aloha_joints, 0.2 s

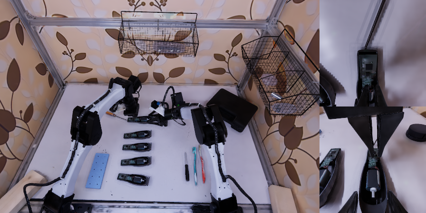R joints 17 137 90 -6 -58 -48, 455 -14 30, 5 91 -42, 100 -7 -1, 41. L joints -25 147 138 -75 7 -115, 465 68 46, 6 -15 -99, 100 -1 6, 5. Camera -146 -72 862, 64 1 -77, 1 -100 0
[-0.440, 2.568, 2.417, -1.309, 0.123, -2.002, 0.06, 0.291, 2.397, 1.569, -0.101, -1.004, -0.839, 0.44]

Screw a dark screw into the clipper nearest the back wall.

[-0.440, 2.558, 2.356, -1.254, 0.121, -2.006, 0.00, 0.291, 2.397, 1.569, -0.101, -1.004, -0.839, 0.38]
